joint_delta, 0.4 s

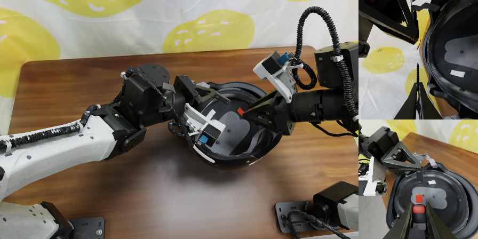R joints 21 56 47 -42 -34 -9, 208 -133 194, 29 70 -65, 72 -61 -34, 27. L joints -48 87 43 25 17 88, 263 -53 184, 39 -87 -31, -25 22 -94, 5. Camera -31 60 674, 43 -7 -90, -8 -100 4

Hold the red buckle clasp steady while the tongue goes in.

R500500500500502498473 L500500500500500500495
